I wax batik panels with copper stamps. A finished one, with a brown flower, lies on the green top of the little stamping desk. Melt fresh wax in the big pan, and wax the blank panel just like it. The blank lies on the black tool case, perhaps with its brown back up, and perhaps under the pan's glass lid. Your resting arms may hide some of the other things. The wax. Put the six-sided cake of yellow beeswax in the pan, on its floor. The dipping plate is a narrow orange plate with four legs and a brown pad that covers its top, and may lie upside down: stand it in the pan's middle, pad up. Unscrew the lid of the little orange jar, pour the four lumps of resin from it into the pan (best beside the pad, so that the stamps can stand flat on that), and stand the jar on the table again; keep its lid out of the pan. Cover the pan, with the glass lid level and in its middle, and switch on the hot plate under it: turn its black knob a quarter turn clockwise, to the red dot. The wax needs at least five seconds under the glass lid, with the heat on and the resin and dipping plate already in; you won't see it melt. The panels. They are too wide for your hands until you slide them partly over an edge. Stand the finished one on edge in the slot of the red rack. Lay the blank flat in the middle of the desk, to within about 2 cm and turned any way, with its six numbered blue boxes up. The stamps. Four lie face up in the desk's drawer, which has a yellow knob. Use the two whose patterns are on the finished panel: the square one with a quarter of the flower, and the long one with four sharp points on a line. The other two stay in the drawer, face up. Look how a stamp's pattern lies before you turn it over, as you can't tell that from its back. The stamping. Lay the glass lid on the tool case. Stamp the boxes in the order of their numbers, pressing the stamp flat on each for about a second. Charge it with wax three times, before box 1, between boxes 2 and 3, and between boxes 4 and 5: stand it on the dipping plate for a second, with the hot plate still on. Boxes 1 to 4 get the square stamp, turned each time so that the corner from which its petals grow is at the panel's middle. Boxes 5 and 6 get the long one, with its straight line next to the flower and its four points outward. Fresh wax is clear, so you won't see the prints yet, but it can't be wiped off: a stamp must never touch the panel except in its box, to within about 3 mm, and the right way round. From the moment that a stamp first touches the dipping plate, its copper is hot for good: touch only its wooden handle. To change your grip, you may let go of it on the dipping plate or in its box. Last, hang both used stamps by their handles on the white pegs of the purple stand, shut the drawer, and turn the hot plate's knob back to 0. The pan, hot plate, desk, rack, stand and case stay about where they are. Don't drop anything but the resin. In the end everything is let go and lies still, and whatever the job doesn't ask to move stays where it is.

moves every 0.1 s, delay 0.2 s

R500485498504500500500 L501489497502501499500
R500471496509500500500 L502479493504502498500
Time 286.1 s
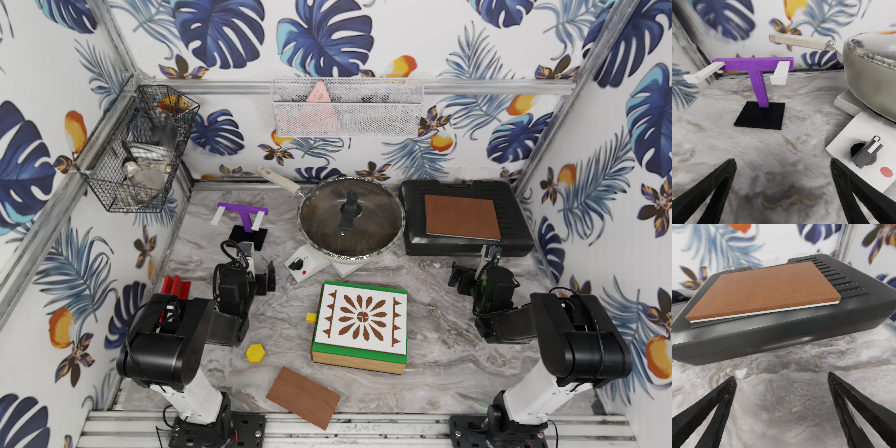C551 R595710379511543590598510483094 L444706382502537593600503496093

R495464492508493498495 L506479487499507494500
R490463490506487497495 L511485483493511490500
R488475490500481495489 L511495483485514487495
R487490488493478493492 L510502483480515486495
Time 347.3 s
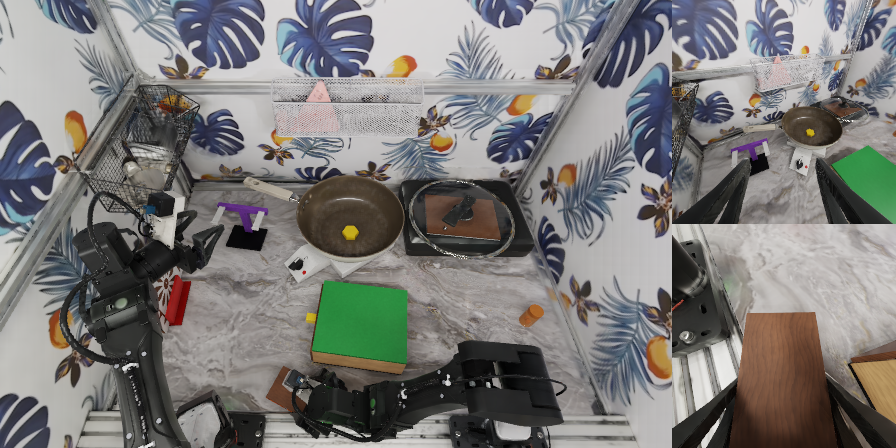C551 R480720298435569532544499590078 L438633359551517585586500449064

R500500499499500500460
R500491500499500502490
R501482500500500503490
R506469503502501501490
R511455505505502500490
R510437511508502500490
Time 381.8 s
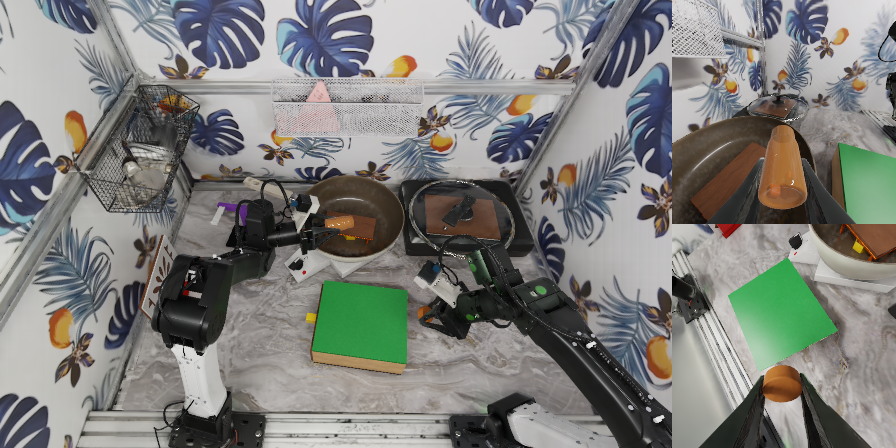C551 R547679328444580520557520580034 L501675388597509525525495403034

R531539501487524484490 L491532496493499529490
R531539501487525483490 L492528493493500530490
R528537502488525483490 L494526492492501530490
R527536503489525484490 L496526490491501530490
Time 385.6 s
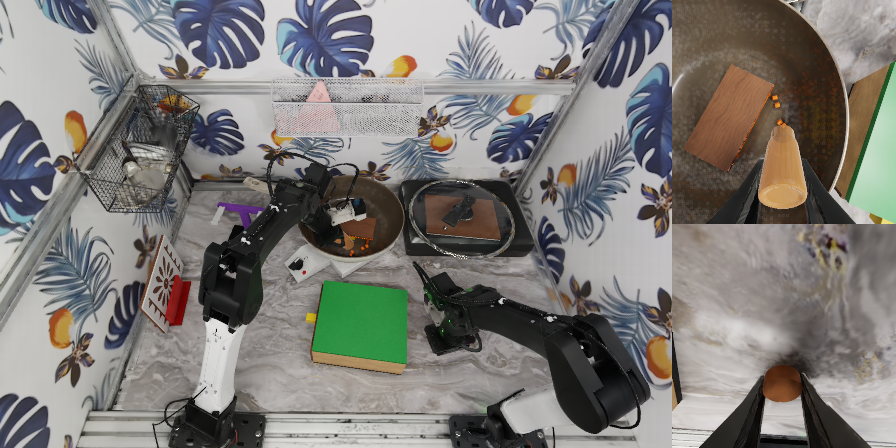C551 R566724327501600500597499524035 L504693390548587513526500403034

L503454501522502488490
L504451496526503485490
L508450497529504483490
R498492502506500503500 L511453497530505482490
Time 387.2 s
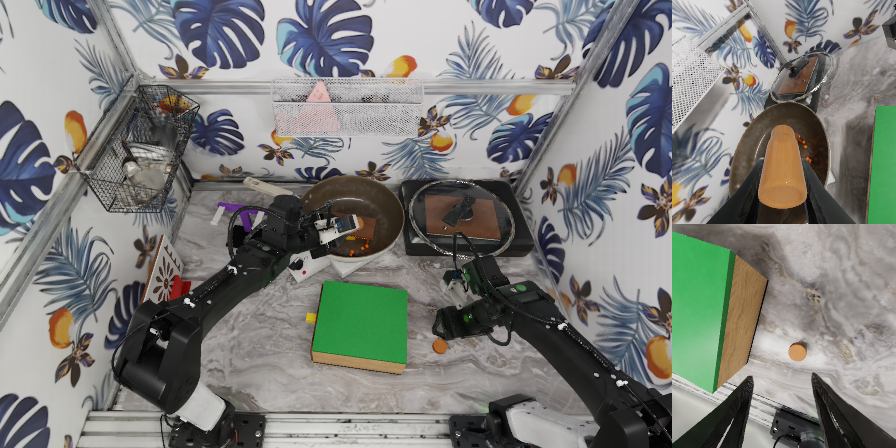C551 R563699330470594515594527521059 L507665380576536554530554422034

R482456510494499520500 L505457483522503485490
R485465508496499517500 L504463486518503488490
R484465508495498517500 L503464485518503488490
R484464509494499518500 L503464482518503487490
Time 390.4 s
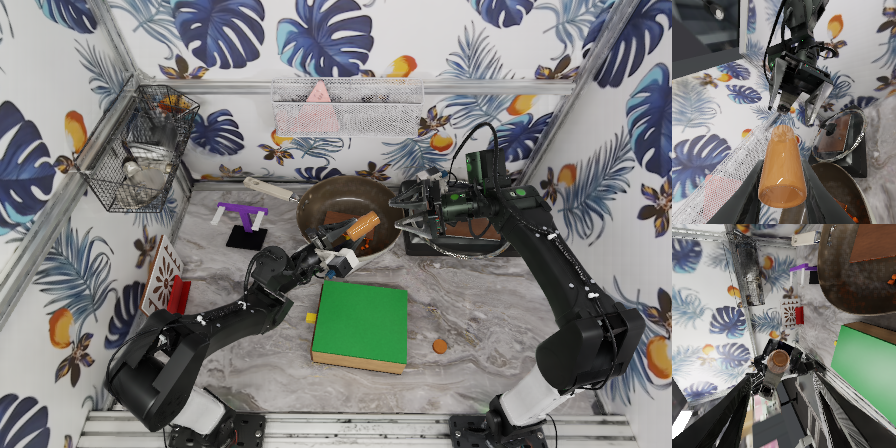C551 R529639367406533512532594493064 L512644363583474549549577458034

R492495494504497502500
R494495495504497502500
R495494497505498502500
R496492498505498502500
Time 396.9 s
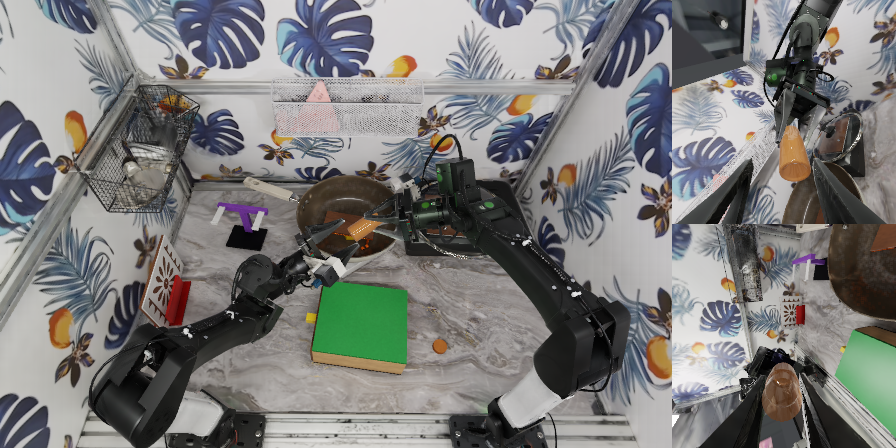C551 R517644366406533511533594498034 L506643357584471546549577459059

R531527483507500486490 L488522509482491493500
R534531481508501484490 L486524510480489492500
R533530482507501485490 L487525510481489493500
R534531483507501484490 L486526510480489493500
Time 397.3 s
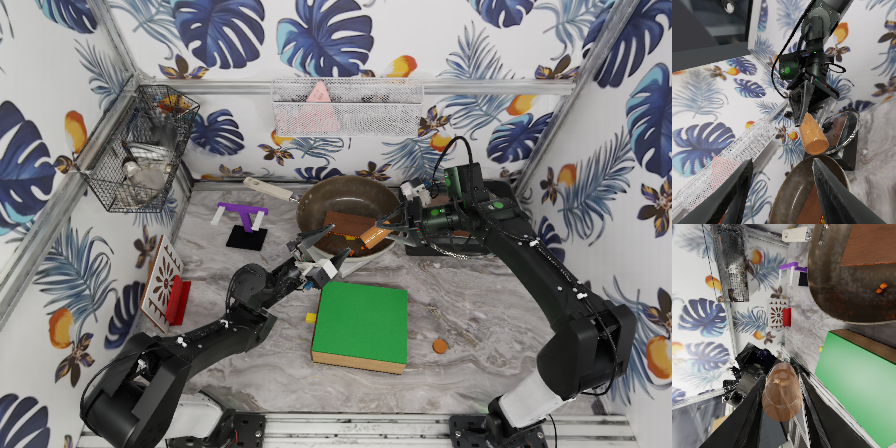C551 R524651365411543514544590505034 L502646357580472553555569453059

R535532484507501483490 L485529512479489493500
R533530484506502485490 L486530511479490494500
R535530484507502484490 L485534511477489493500
R536530484509503483490 L484535510476488493500
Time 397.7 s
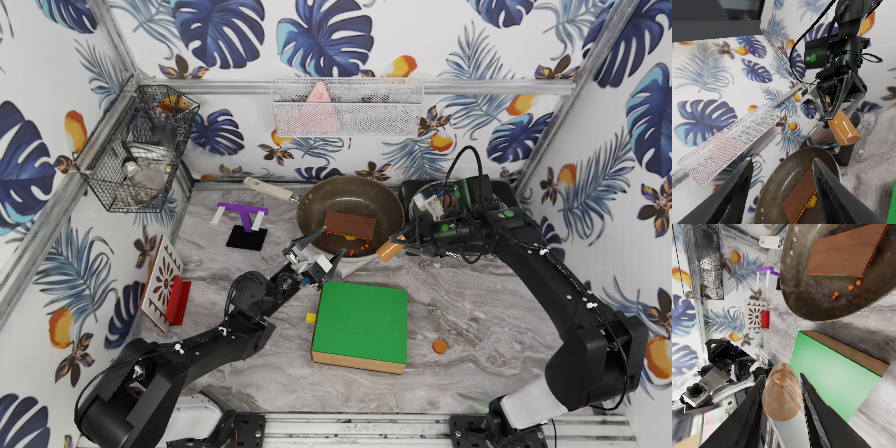C551 R533661363419555520558581512034 L499649359573474564565557450059

R531524486508502485490 L485534508479489494500
R532525487508503484490 L483536509478489494500
R533527489509503483490 L481540509476488494500
R529524489507504486490 L484537507479490495500
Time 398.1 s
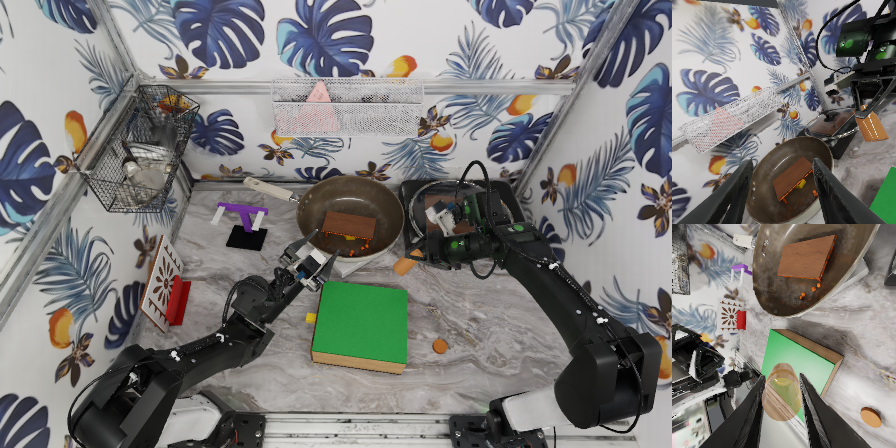C551 R543670360430566527571568518034 L495653361565479574574543447059

R530525491509504484490 L484538506478490494500
R532525493511505483490 L483540506476489493500
R526520493509504486490 L486536504480491495500
R527521494510505485490 L485537504479490495500
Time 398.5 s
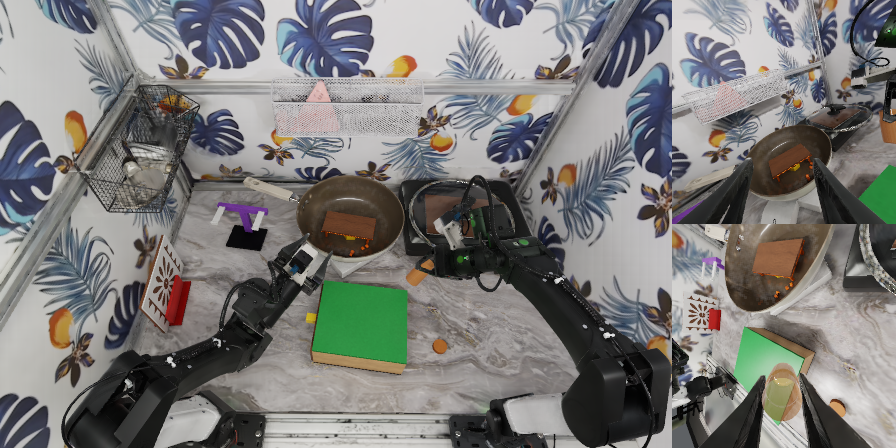C551 R551678358442574534582554521034 L491659363556488582581528448059

R528522496511506483490 L484540504477489494500
R530528495512507480490 L481543504474488492500
R529529496513508478490 L479544504472487491500
R525527499515508478490 L478544504472487491500
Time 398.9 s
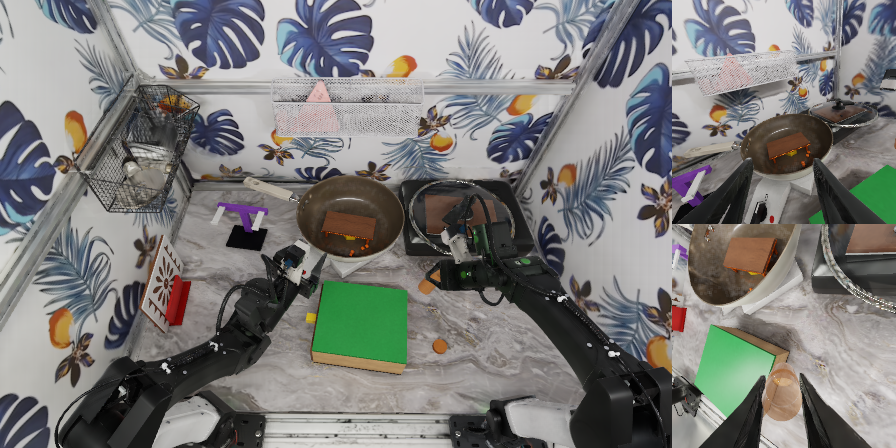C551 R559686356457580543590537522034 L487665364548497587587513452059

R521525500515509478490 L478543504472486491500
R516524501514508482490 L479540505473486490500
R511522502513507485490 L478535506474485490500
R505523501510504491490 L478532507474485489500
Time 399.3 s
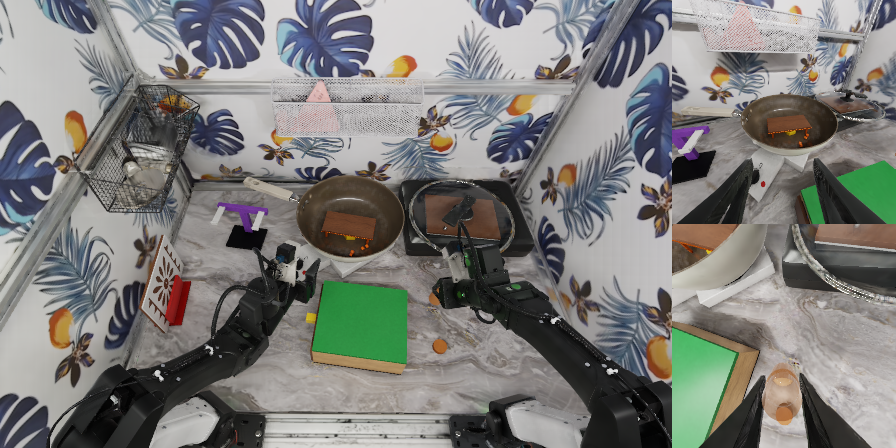C551 R565697354478582553597513520034 L483674365540515590591493460059

R499524501507502496490 L479532506474485489500
R499525502505502500490 L479533505474486489500
R500528502504502501490 L480536503473486490500
R502526497500502501490 L482538503472486491500
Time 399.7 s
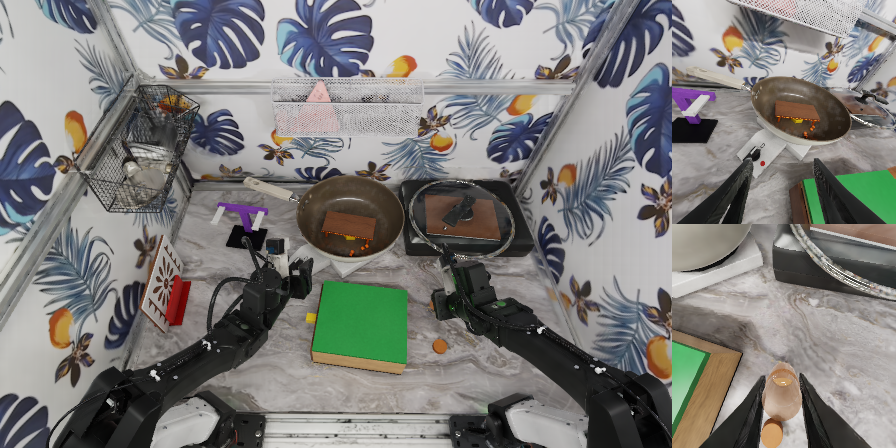C551 R566705353488580559598500520034 L478680367532530590593474475059

R503523492498502500490 L484538502472487490500
R502513493 L486537501472487490500
R502509493 L486536500472487490500
R501506494 L488535500472488490500
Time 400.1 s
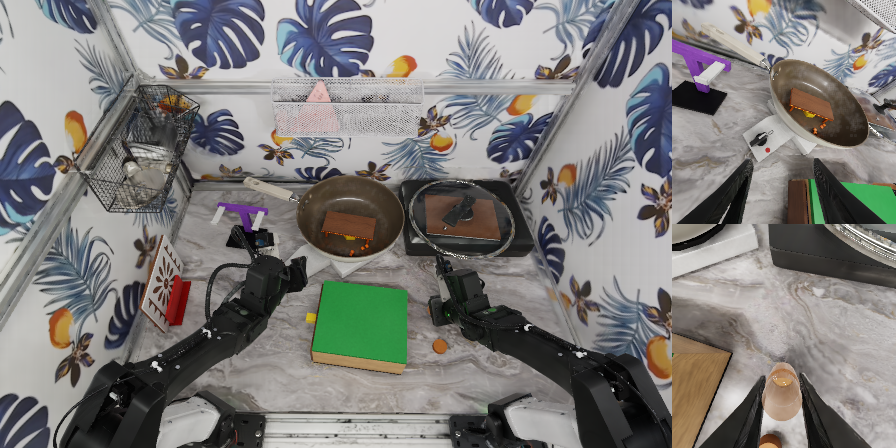C551 R566713353489580559598499519034 L473686370524546585592460495059

R501506493 L489534499472487489500
R502506493 L490534498472487489505
R502507492 L492533497472487489505
R502505494 L494532497472487489500
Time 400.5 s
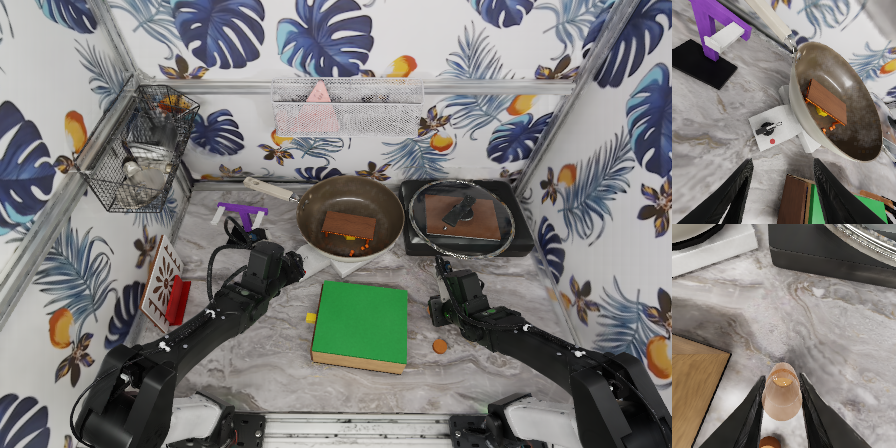C551 R566713353489580559598499519034 L471691372521562576585450516060

R501503496 L495531497472487489500
R501503496 L498528503479490492500
R501503496 L499526506485493494500
R501503496 L499523508491496497500
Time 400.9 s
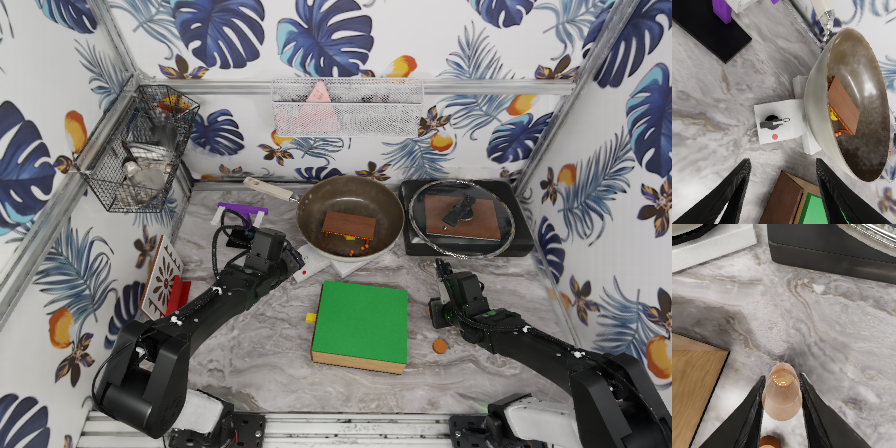C551 R566714353490580559598499519034 L470696375521574564576446537064

R500503496 L499519508494497498500
R500503496 L499514510496497499500
R500503496 L498512508497498500500
R500503496 L496513505496498501500
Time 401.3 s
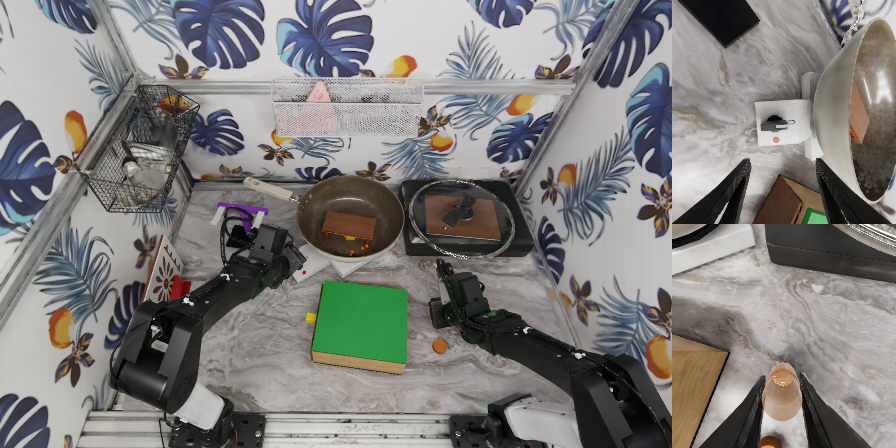C551 R566714353490579560598499518034 L471701378522578559572446544064

R500503496 L495517502495499502500
R500503497 L495519501494499502500
R500503497 L495519500494499502500
R500502497 L495516500495499502500
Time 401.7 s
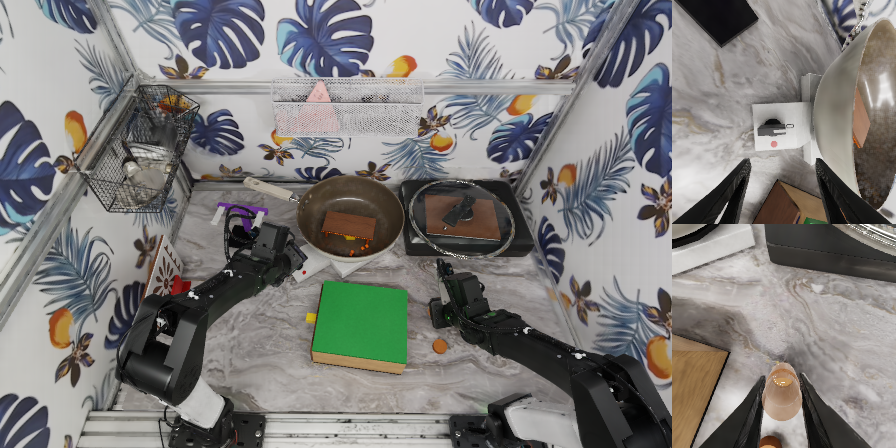C551 R566714352490579560598500518034 L472703379522578558571446545064

R501502497 L495512500496499502500
R501502497 L495510500496499502500
R501502498 L495510500496499502500
R501502498 L495510499496499502500
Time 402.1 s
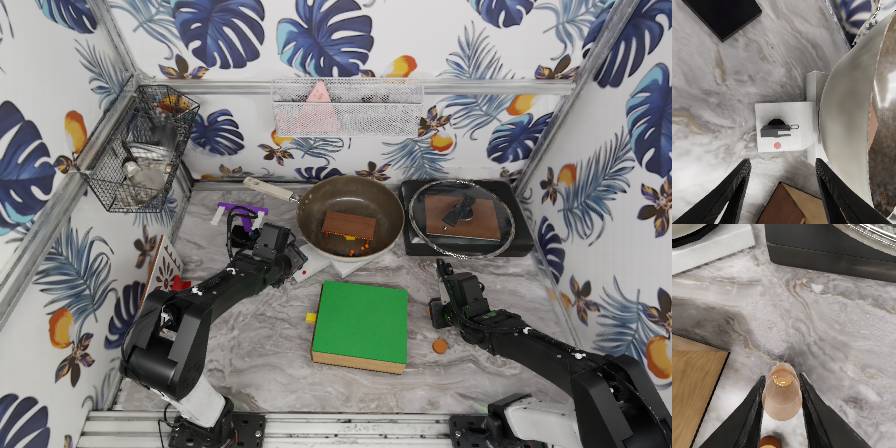C551 R566714352490579560598499518034 L472705379522579557571447546064

L494512498496499502500
L494510497496499502500
L496507497497499501500
L498504497
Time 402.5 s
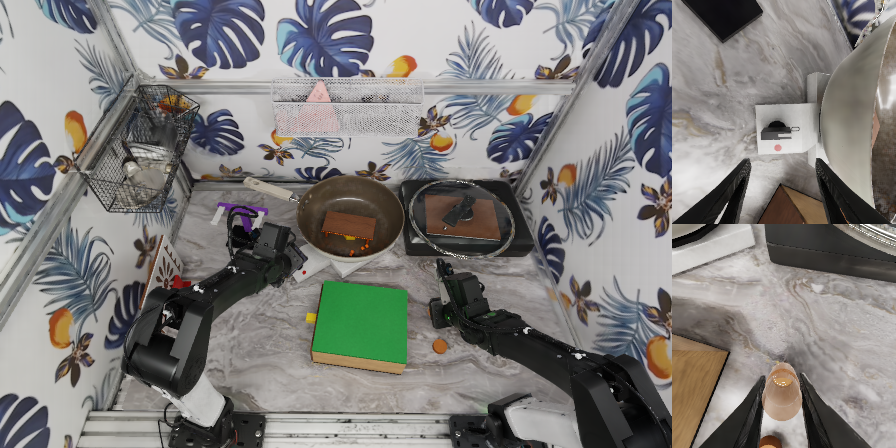C551 R566714352490579560598499518034 L471706380521580556571448547064

L499503498
L499502499
hold
hold
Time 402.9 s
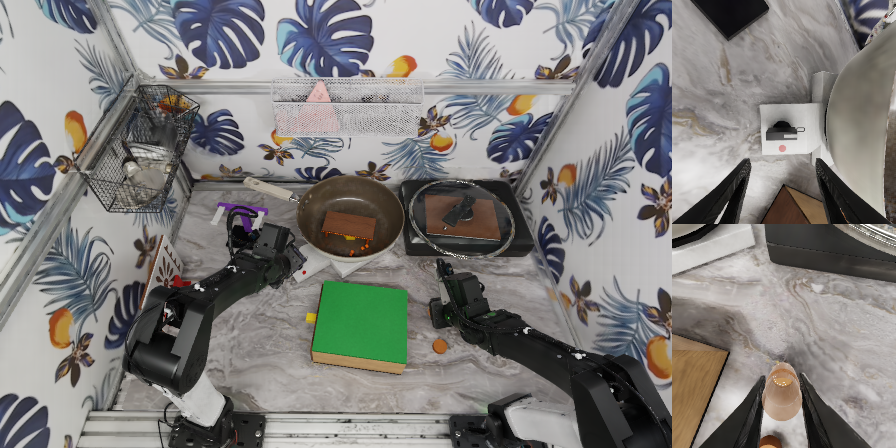C551 R566714352490579560598499518034 L470707380520581555571449549064

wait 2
R500501499499500500537
R500501499499500500537
R500491501504500502531
R496473512513500505500
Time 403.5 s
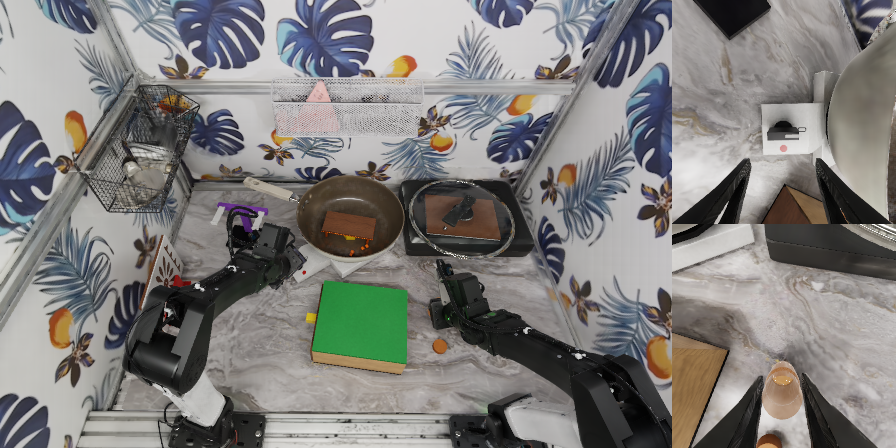C551 R567716350490582557598499518053 L470707379520581554571450549064

R495454517521501507500
R495443518526501509500
R502442520521510506500
R509446520515518504500
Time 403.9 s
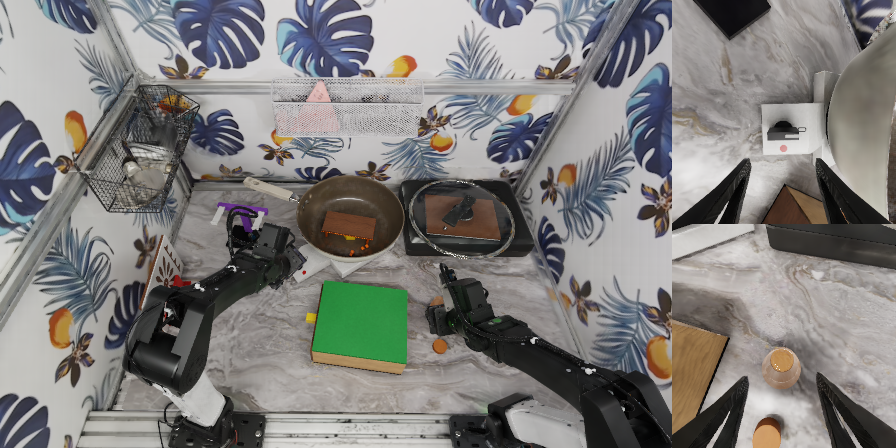C551 R567713348489579560598500518069 L470707379520581554571450549064

R510445532510523503500
R509437544509526503500
R510435556509528502500
R511439560507529501500
